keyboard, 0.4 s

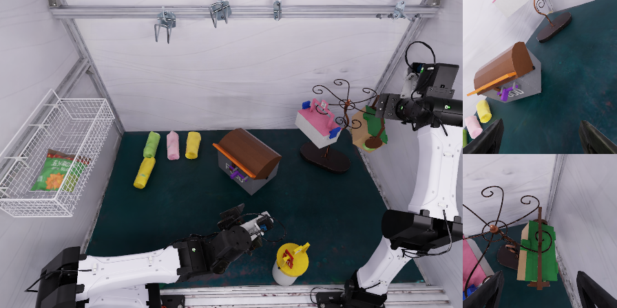R 485 462 582, 24 58 78, 96 -4 -27, 79. L 51 672 328, 47 40 79, 55 57 -62, 80. Camera 875, 0 76 65, 100 0 0

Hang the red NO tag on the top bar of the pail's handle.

L> a4 f1 w7 q1
